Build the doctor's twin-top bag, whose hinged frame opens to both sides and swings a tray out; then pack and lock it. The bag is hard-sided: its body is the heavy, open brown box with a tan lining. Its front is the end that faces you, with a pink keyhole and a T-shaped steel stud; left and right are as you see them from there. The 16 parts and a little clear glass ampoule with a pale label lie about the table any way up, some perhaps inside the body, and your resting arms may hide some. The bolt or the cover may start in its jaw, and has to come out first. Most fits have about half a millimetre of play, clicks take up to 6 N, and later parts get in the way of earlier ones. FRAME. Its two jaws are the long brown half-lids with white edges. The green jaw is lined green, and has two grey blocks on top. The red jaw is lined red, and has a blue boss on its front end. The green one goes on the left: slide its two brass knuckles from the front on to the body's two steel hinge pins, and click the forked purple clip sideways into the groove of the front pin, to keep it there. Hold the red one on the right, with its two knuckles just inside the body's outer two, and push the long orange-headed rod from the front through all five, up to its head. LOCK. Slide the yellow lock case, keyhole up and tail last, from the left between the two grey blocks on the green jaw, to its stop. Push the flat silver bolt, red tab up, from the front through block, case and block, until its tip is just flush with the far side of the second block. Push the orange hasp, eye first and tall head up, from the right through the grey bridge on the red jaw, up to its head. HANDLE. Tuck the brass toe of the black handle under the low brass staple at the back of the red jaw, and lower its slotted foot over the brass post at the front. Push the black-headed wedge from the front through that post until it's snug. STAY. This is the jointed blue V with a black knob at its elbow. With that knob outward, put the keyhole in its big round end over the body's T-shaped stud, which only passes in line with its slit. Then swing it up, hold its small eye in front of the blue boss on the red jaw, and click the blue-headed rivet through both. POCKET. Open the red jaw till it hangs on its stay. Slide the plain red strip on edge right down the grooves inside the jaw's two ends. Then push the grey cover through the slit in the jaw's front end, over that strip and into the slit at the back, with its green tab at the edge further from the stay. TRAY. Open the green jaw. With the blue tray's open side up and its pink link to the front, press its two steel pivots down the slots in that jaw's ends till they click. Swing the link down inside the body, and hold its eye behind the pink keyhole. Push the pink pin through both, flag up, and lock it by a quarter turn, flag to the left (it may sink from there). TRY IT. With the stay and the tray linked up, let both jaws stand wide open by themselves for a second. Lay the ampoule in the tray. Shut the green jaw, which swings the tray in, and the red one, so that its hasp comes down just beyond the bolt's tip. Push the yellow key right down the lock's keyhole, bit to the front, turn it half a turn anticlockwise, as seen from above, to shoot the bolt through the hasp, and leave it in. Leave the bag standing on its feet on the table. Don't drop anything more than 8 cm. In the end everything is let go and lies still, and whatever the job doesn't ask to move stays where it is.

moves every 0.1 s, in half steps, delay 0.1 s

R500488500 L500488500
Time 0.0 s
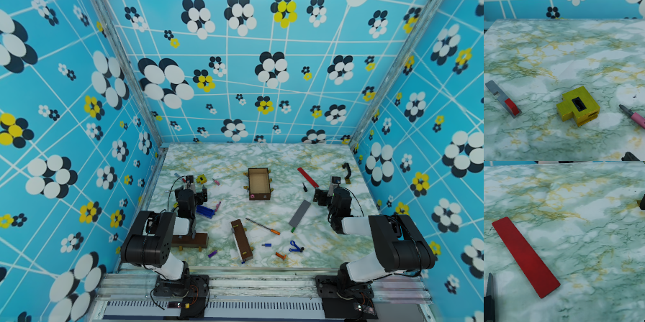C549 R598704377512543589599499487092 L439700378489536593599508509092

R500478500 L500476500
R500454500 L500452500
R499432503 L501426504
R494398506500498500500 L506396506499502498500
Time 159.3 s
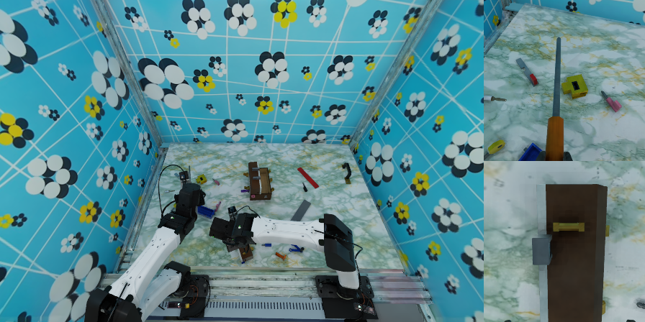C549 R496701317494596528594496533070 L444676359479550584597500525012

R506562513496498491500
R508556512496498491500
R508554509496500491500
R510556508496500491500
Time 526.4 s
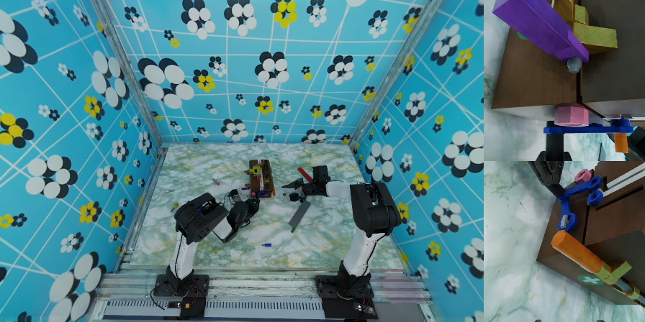C549 R547708376416548524479429567034 L516714367555535576549413505012

hold
hold
hold
L502500499502500499500
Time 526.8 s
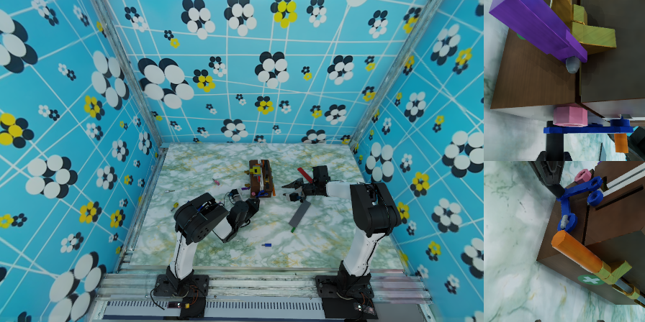C549 R547708376416548524479429567034 L516714367555535576549413505012

L500500500504498499500
L500500500505498504500
L498500501506500506500
L498498501507502510500
L498496501506502513500
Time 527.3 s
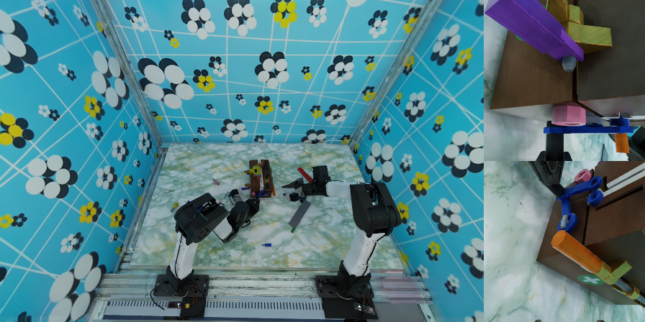C549 R547708376416548524479429567034 L516714367554535576551414504012

L498496501503502515500
L497496502501502516500
L498498501500502512500
L498498501503502508500
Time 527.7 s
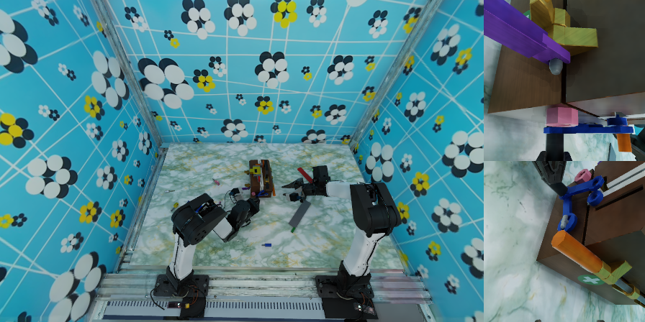C549 R547708376416548524479429567034 L516713367552538576557418502011

hold
hold
hold
R495488496
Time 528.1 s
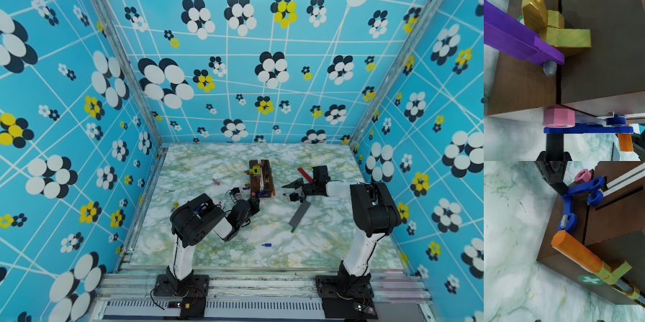C549 R547708376416548524479429567034 L516713367552539576559419501011

R490478492497498499500
R485456484494500499500
R480436480492500498500
R466402467485504495500
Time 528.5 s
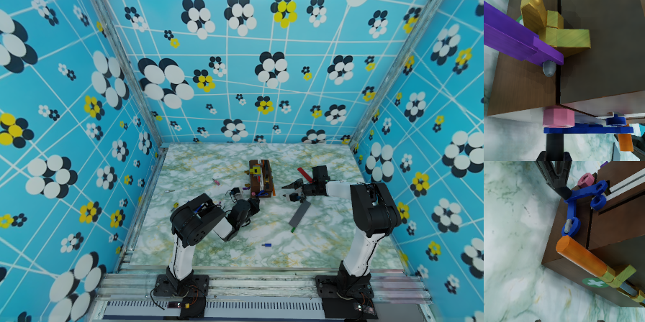C549 R546707375416549522478432570034 L516713367552538576559419501011

R457384456477506491500
R451386436466510489500
R451398422457514485500
R461428415452518481500
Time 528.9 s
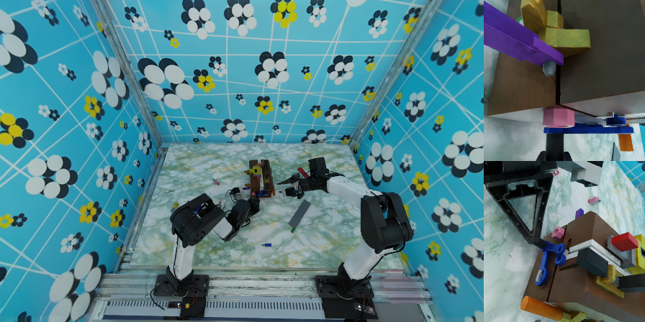C549 R538689368417552518476437574034 L516713367552538576559419501012

R471448416454520480500
R481462427458520480500
R486472423462522479500
R484474422464522478500
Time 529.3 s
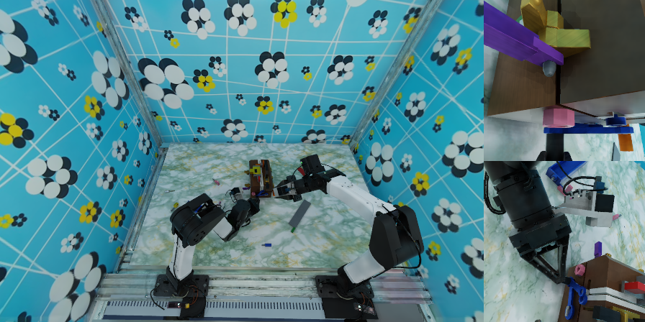C549 R531681356422562509476456587034 L516713367552538576559419501012

R490480430471520481500
R494492430472522480500
R496506428473524477500
R498510432477524479500
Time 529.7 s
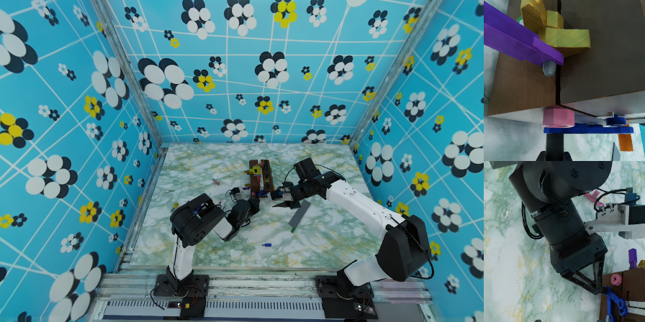C549 R528679344429570504478473594034 L516713367552538576559419501012

R504530430477524479500
R512546435479526478500
R512552437480526477500
R512556445485524481500
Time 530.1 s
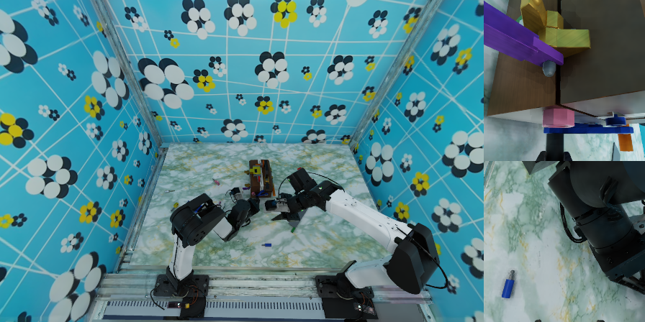C549 R527684331437578499482488598034 L516713367552538576559419500012

R511558455492524484500
R512560461493524486500
R509560470497522488500
R505554482502520492500
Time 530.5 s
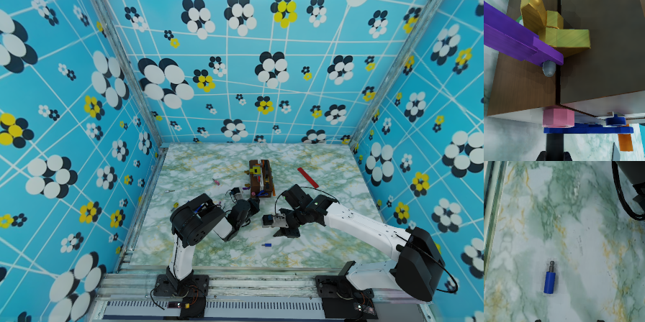C549 R529696320446584495489499599034 L516713367552538576559419500012

R502550489504518495500
R498534497506514498500
R496524505508512502500
R496518508509510503500
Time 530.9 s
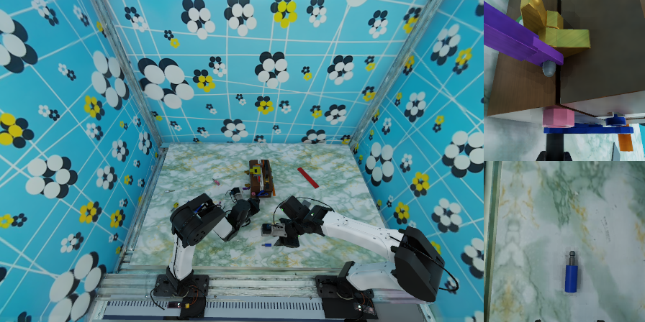C549 R531705316451587495496503600034 L516713367552538576559419500012

R497520507509508503500
R496516505508506502500
R494510506508504502500
R494510509507504503500
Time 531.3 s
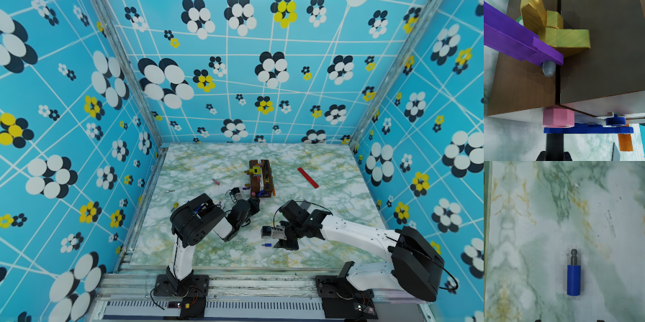C549 R531709315451587497498503600034 L516713367552538576559419500012

R496514508507504503500
R499520506506504501500
R499518506506504501500
R497512507506502501500
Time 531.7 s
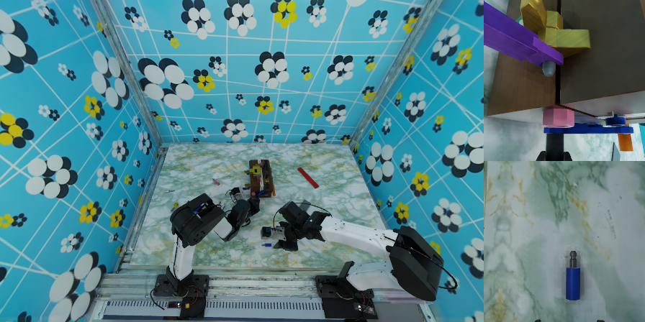C549 R531710315451587498499502600034 L516713367552538576559419500012

R496506508506502501500
R496504508
R497502507
R499502506
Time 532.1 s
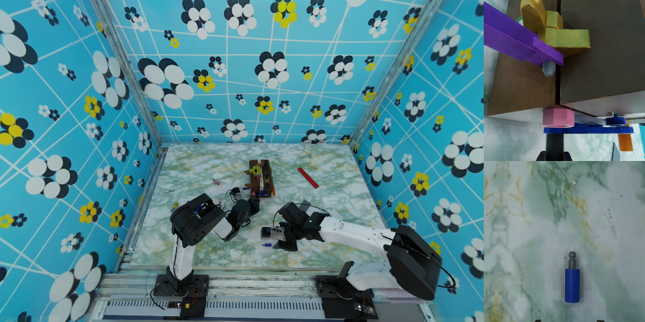C549 R531711315451587498499502600034 L516713367552538576559419500012

R499502506
R499502506
R499502506
R499502506
R498502504
hold
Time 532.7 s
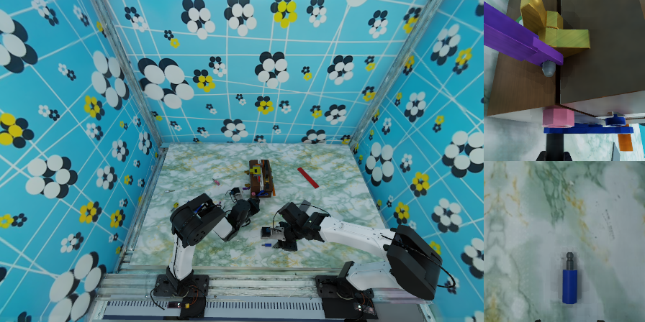C549 R530712316451587499499501600034 L516713367552538576559419500011

hold
hold
hold
hold
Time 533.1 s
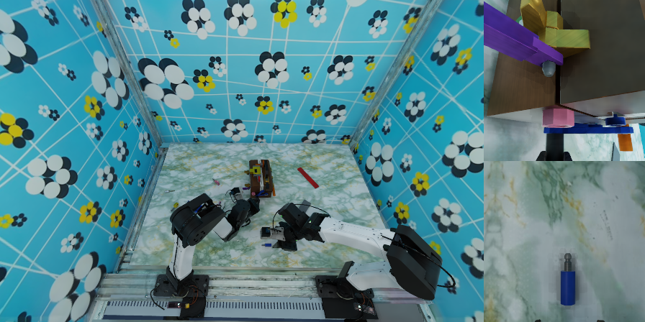C549 R530712316451587500500500600034 L516713367552538576559419500011

hold
R496508501
R488516500
R484526501
R481528503
R482524505
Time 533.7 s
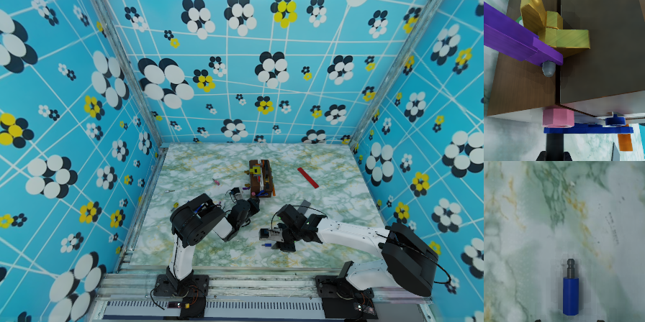C549 R529715315451587499499500600034 L516713367552538576559419500011

R483518507
R486514507
R487514506
R489514505
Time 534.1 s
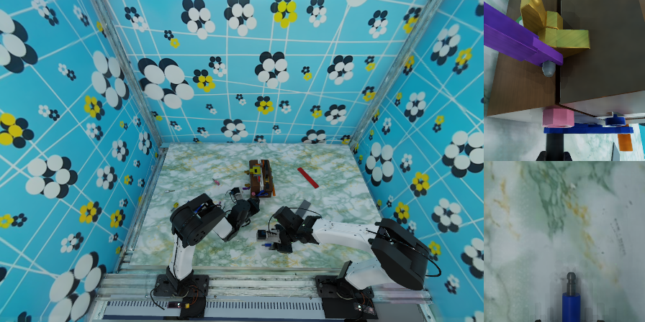C549 R527718316451587500499500600034 L516713367552538576559419500012

R488516503
R491514504
R494508502
R497504502
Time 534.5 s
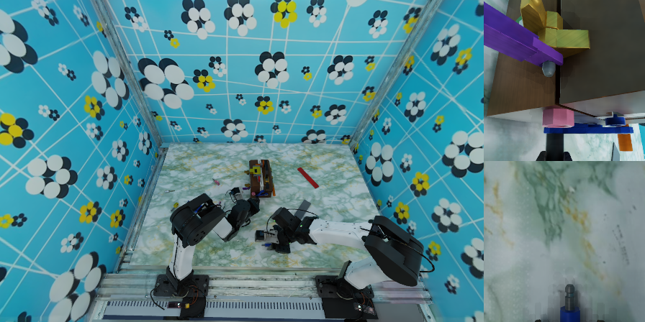C549 R525720316451587500499500600034 L516713367552538576559419500011

hold
hold
hold
hold
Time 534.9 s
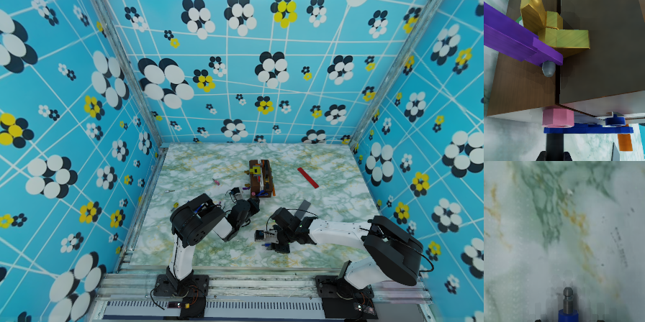C549 R525720316450587500500499600034 L516713367552538576559419500012

hold
R500502500500500500465
R500502500500500500465
R500502500500500500486
R502502499500500500490
